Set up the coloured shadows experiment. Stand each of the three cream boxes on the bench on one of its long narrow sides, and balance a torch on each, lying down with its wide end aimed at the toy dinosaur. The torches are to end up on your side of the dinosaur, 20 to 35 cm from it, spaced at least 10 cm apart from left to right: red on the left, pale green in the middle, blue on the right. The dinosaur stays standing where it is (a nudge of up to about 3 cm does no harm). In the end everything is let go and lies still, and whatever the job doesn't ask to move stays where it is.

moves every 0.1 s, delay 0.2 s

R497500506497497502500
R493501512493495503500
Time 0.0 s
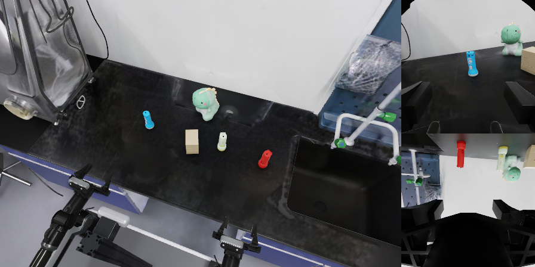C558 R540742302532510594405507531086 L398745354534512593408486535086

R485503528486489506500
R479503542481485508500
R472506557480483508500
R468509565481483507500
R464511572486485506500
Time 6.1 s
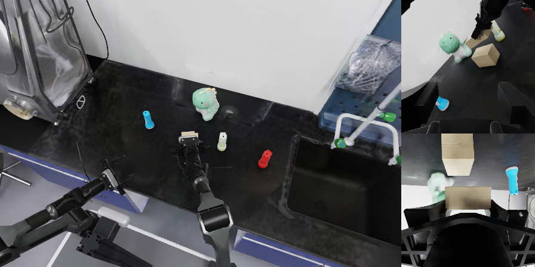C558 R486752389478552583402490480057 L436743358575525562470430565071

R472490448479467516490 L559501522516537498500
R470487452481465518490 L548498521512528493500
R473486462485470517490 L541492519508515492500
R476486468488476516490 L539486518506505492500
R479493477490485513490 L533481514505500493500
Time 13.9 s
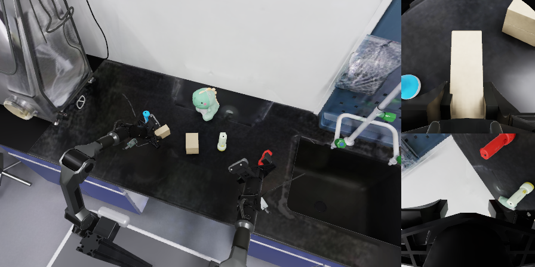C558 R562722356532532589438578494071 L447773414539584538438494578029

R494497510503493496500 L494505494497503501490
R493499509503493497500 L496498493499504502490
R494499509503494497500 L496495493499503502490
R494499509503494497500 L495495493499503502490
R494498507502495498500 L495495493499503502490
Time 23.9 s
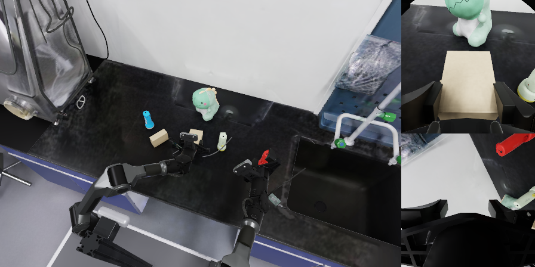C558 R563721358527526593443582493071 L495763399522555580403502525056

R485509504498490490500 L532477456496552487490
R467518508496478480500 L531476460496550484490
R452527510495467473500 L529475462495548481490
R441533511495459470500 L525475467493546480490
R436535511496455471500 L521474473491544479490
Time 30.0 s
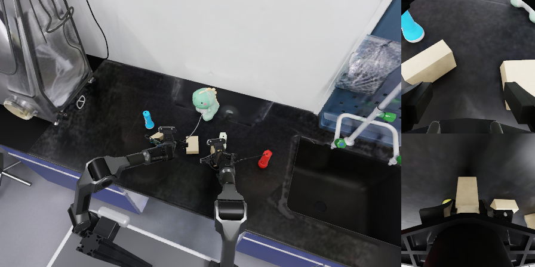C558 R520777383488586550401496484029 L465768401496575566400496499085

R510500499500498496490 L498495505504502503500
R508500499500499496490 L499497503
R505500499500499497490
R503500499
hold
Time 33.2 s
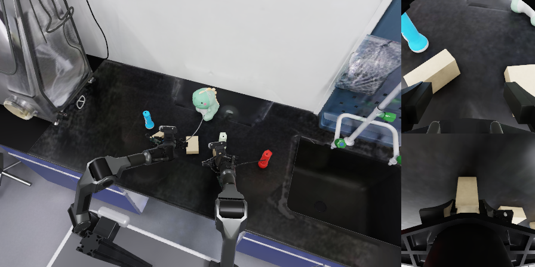C558 R523782383491585552402500482029 L465766403495572570400492501085

R500501499500500500540
R500501499500500500540
R500500499500500500529
R500499500500500500510
R500491497 L508503496501499499500
R501483494 L516505493
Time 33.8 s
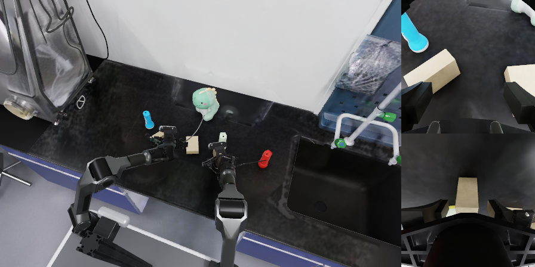C558 R523782383491585552402500483070 L465766403495572570400492501085

R503466486 L534511486506498497500
R505453479500499499500 L548514481510497496500
R517445472507498490500 L556518480514497494500
R528442468513496481500 L557521481517497493500
R539441466521493472500 L544516488516498493500
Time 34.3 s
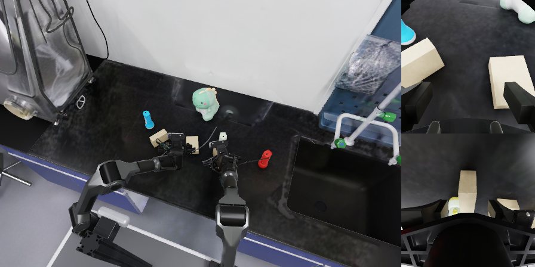C558 R524771379492584553402502482070 L476772398494567574400493498085

R547438469528491467500 L531509493513498494500
R550436470531490465500 L515498499509498496500
R549435471532489464500 L503490504506498498500
R546436472529489464500 L498487505504497499500
R543437472527489465500 L497487505503497499500
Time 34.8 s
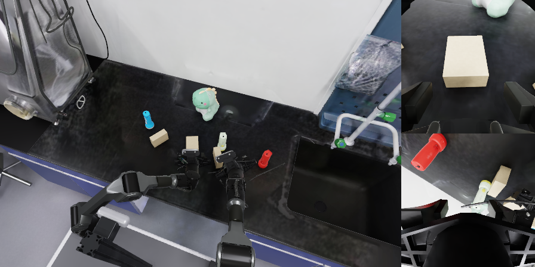C558 R542746363515562577412545481070 L492782391499556583400500499085

R530450479520490473500 L496487505503497499500
R517464486514491480500 L496488505503498500500
R505483496507494490500 L497490504
R501496501503496497500 L498491503
R499503504 L499493502
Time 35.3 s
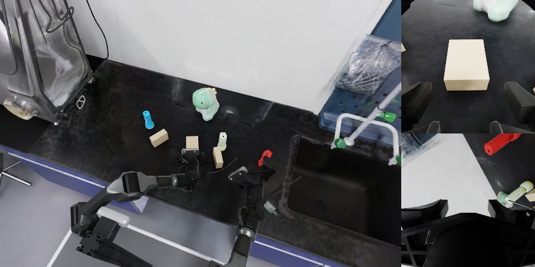C558 R558722352524525594443582493070 L492781392498554584400500498085

R499505505 L500494501
R499505506 L500496501
R500504506
R500505505
R501504504
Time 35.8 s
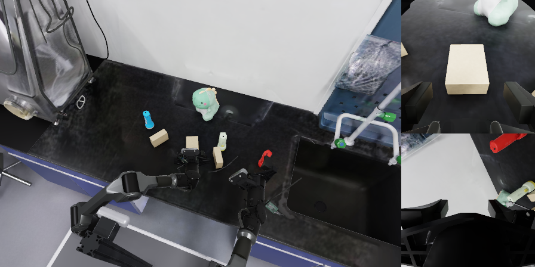C558 R558722352523524595444582493070 L492779392498553585400501497085

R501502503
R501500502
R501499501
R501498501
hold
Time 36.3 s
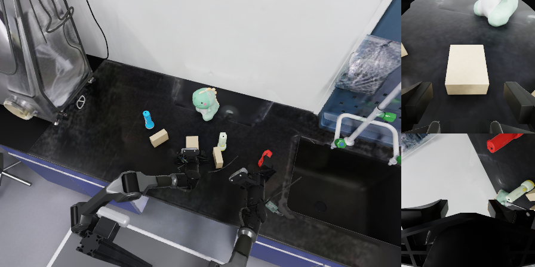C558 R558723352522525594442581492070 L492779392498553585400501497085

hold
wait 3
L500503505
L500506510
L500511519
L501519525
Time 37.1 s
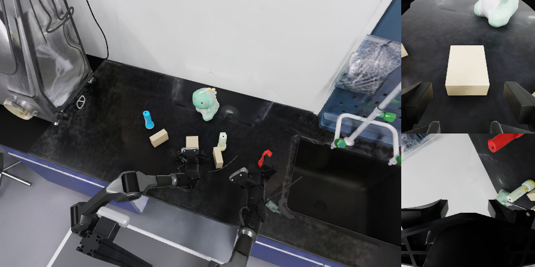C558 R558723353522524595442581492070 L491779393498553585400501497085

L502523525
L502523523
L503518517
L504514512
L505510505499502500463
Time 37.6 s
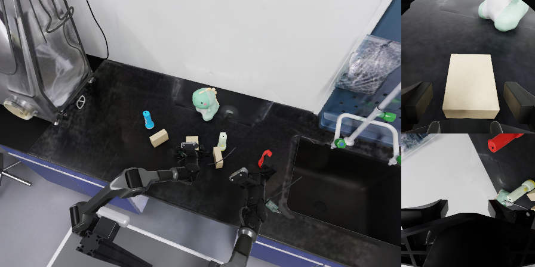C558 R558723353522524595442581492070 L490783403496552585400501495085

L505508501499502500463
L505507499499502500477
L505507499499502500492
L505507499499502500492
L504507499499502500492
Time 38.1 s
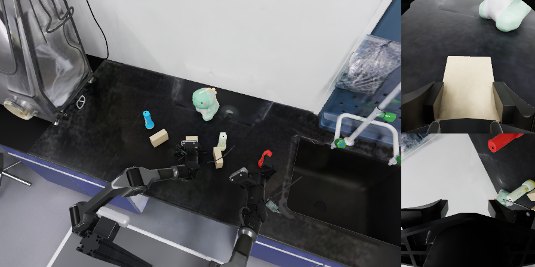C558 R558723353522524595442581492070 L490784406496552585400501495057

L503507499
L503507499
L502498496
L502489494
L504470490498506499490
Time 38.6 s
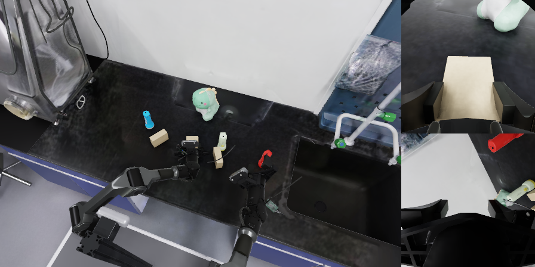C558 R558723353522524595442581492070 L491784406497552585400501496057

L505451486497511498490
L510438470496525495490
L515435456494537492490
R490504499500495495500 L517443441493548488490
R481508498499489490500 L518450434494553486490
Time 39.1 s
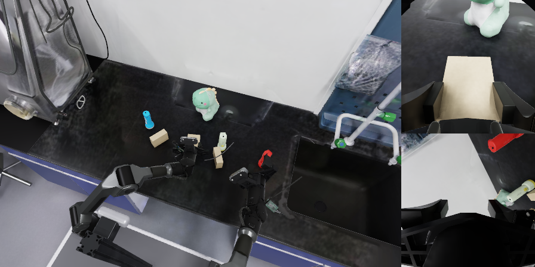C558 R558723353522524595442581492070 L493769399518557580402505519056

R460519495497476481500 L515458430494554484490
R442528491496466475500 L512464429494553483490
R429534488497456473500 L508471428493552483490
R424535487497452474500 L506475427493551483490
R427536486497450479500 L504480439492540484490
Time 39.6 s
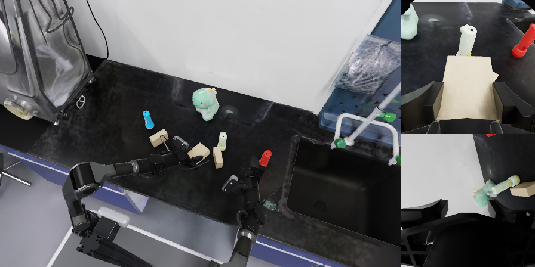C558 R545728352499524597464591477070 L497753375571554545436521574056

R430536485497450484500 L502483451492530486490
R443531494498459490500 L503485470492516489490
R452524502500469494500 L504486484492507491490
R462519514500483497500 L505487492492502493490
R469516522500493499500 L505488495491500493490
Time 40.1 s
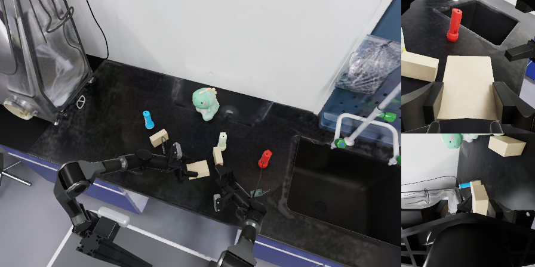C558 R515742348441534573513593467070 L497750356588547504481527594056

R478512522 L505488495491499493490
R486510519500504501500 L506487495491499492490
R494506513500505501500 L507487495491499493490
R499504508500504501500 L508488491492501494490
R501501505500504501500 L506492494495500496490
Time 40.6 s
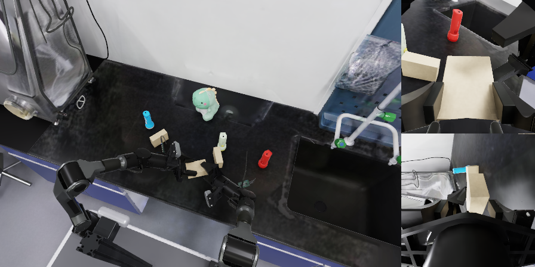C558 R504747353435535567517593468070 L496749357589545503481530593056

R502500504500504501500 L503495501497498497490
R502499504500504501500 L502497503499498498490
R502500503500503501500 L501499503
R501500502 L500501502
L500501502
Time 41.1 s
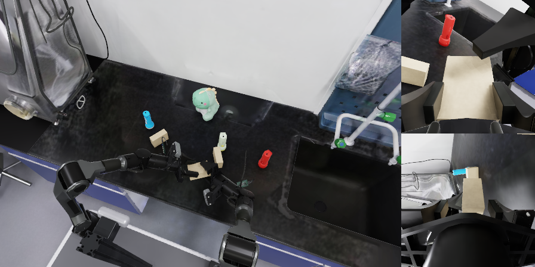C558 R505747355436535568516593468070 L498747355591541501483536592056

L500501501
L500501501
L499502501
L499502501
hold
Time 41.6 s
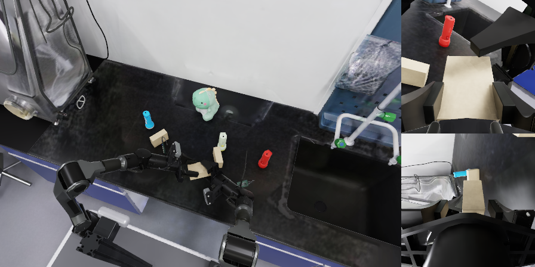C558 R505747355437534569515593467070 L498746355591541501483535592056

hold
hold
R500500500501500500460
R499500500501500500460
R499500500500500500466
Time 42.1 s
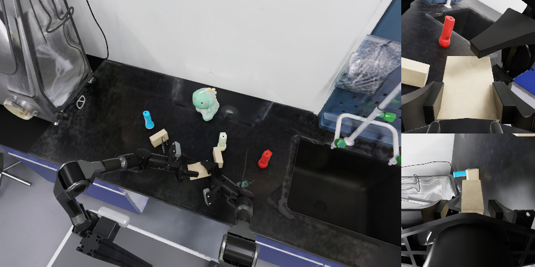C558 R505747355437534569515593467056 L498746355591541501483535592056

R498498501500500500485 L500502500
R497495501501500501492 L500502500
R497496502501500501492 L500502500
R497496502501500501492 L499502500500500501531
R497496501 L499502500500500501531
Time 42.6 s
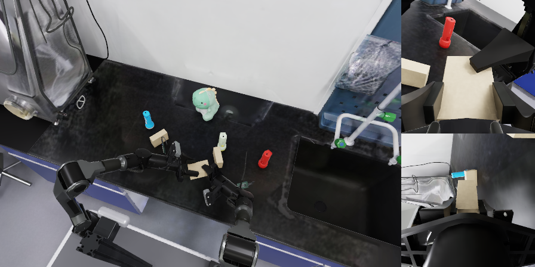C558 R505748355438536569516593467029 L498746355592540502483536592056

R499496501 L492498500500500501520
R501497501 L485494501
R499499502497505502490 L468487502501497500500
R498501504492510504490 L454479504502495499500
R495507508483521508490 L441479511507487498500
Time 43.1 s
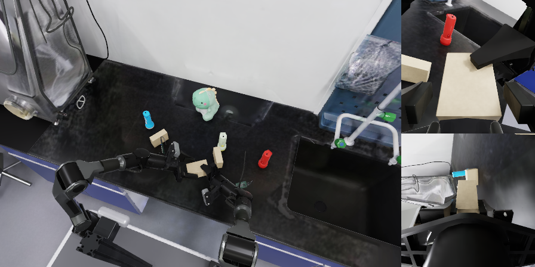C558 R504748355437535570514593466029 L494746356591542503481535592085

R493515510475530512490 L434483518511479498500
R492520513471537516490 L428491526515472501500
R493522515470541518490 L425496534516467503500
R493522518471542519490 L422498537514466507500
R493519521473543519490 L421501536511466509500
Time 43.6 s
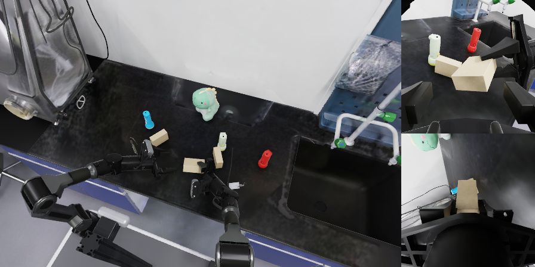C558 R498752359458548577479577440029 L466737362586537534456520588085

R491520523475543519490 L421502534506467511500
R491521524476544518490 L421504532503469513500
R490520525479544517490 L421504532497470513500
R491517526481544516490 L421504531494471514500
R491515527484545515490 L423504529489474513500
